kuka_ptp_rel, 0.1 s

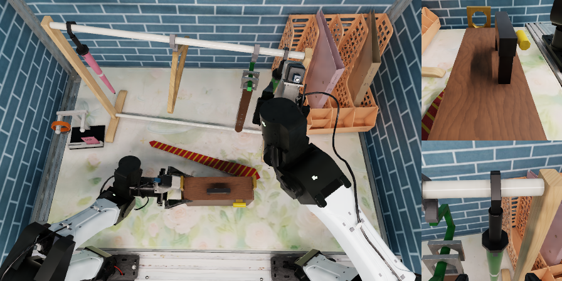R joints 36 82 94 -34 42 16, 385 -166 428, 95 -15 -27, -16 -99 0, 38. L joints -22 85 25 33 65 25, 219 48 142, 0 -98 -19, -100 0 -3, 68. Camera 53 -17 922, 38 0 -92, 1 -100 0

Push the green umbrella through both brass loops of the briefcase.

R: PTP_REL {A1 -0.15, A2 0.27, A3 0.03, A4 0.02, A5 -0.37, A6 -0.04}
R: GRIP(37.7)
L: PTP_REL {A1 0.12, A2 0.25, A3 0.21, A4 -0.10, A5 0.28, A6 0.08}
L: GRIP(28.0)
